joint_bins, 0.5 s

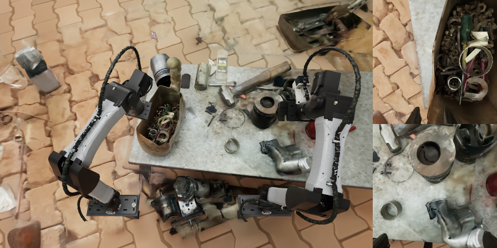R joints -13 77 97 -84 -5 -11, 274 -365 270, 44 -1 -90, -1 -100 1, 93. L joints -27 92 97 -77 -10 -11, 317 188 204, 34 2 -94, -22 -97 -10, 26. Camera -123 6 951, 46 0 -89, 0 -100 0

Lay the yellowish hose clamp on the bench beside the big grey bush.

128 128 128 128 128 128 255 112 148 136 130 124 119 57
